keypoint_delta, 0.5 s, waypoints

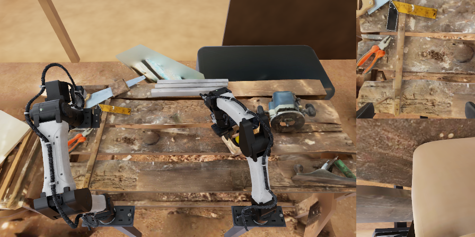R 217 905 506, 31 91 -27, 88 -17 44, 4. L -355 679 459, 0 88 48, 100 -1 3, 94. Camera 990, -1 83 56, 100 2 0

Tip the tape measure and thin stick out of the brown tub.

R495431455470517581462518576
